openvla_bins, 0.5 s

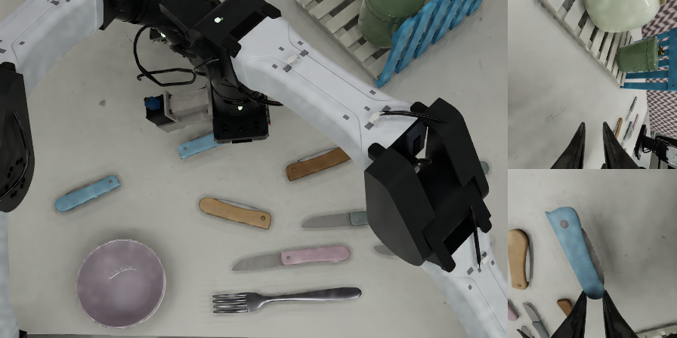R -18 -54 871, 2 33 95, -11 -94 33, 20. L -37 -197 889, 78 9 61, 62 1 -79, 21. Camera 853, -1 -32 -95

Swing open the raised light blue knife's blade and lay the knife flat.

168 132 94 133 112 91 0 151 163 102 115 165 130 55
